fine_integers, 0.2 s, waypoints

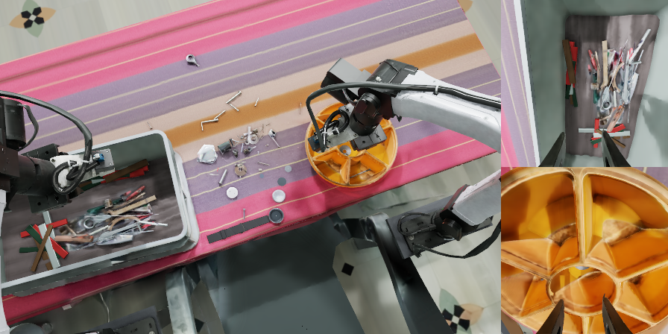R 245 -255 76, -4 -3 -100, 100 4 -4, 34. L 307 310 217, 8 -16 -98, -100 4 -9, 33. Camera 56 60 908, 24 -9 -97, -34 -94 0
24468,-25460,7639,-21673,-22601,821,3420,30711,31049,21654,21209,-22268,2686,3294

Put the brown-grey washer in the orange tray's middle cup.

25163,-22663,11176,-23293,-21133,143,3378,30711,31032,21629,21200,-22277,2688,3225
